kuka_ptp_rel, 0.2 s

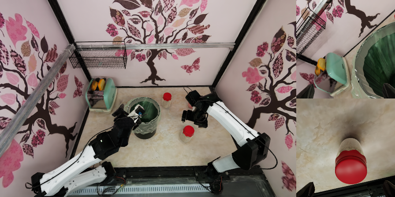R joints 23 85 83 -83 0 43, 245 -200 188, 7 3 -100, -34 -94 -5, 91. L joints -55 49 55 -27 -49 28, 249 167 333, 97 -7 -24, -21 -70 -68, 91. Camera -131 73 881, 65 -1 -76, -2 -100 0

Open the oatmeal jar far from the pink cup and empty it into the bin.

R: PTP_REL {A1 0.02, A2 0.14, A3 0.07, A4 0.04, A5 0.08, A6 0.10}
L: PTP_REL {A1 -3.85, A2 3.08, A3 3.85, A4 -1.47, A5 -1.24, A6 3.77}
